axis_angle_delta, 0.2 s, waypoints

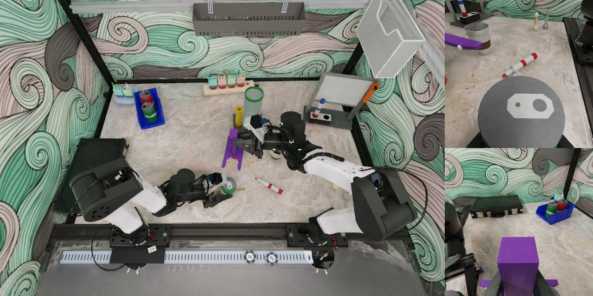R 265 -30 212, 18 97 -18, 98 -18 -1, 28. L 147 3 67, 22 -91 -36, -97 -24 1, 52. Camera -157 2 876, 51 2 -86, 0 -100 -2

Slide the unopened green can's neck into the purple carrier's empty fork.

right gripper: 0.0
left position: 1.3 -0.6 1.5; rotation: -0.87 -0.43 0.26 3.5; gripper: 1.2
